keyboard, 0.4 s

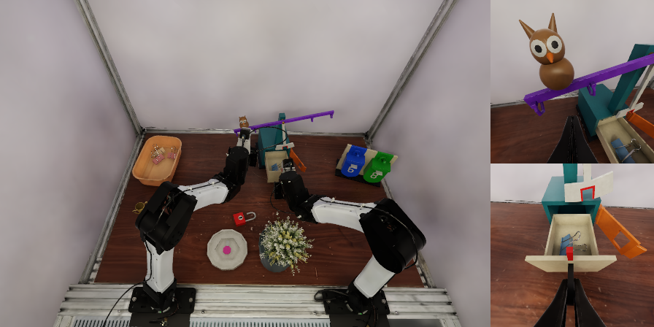R 162 800 545, -8 56 82, 100 0 9, 7. L 19 684 639, 18 13 98, 98 2 -19, 0. Camera 894, 2 79 62, 100 -2 0

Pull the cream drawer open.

R> d1 s8 k1 x4 L> d1 s10
